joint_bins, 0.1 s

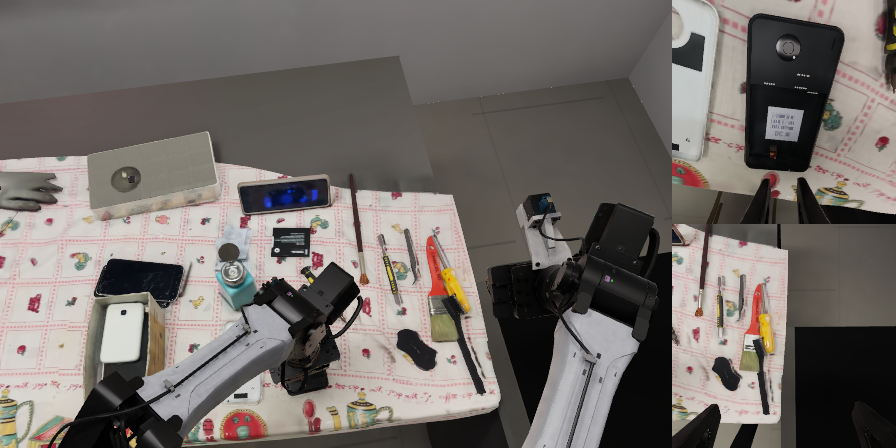R joints -37 72 73 -67 -17 -34, 253 -359 224, 48 0 -88, 0 -100 0, 94. L joints -50 109 78 -58 0 -61, 231 -40 61, 2 -2 -100, 20 -98 2, 21. Camera -9 -51 958, 47 -8 -88, -16 -99 0

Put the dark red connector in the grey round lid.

128 128 128 128 128 128 255 128 128 128 128 128 128 52
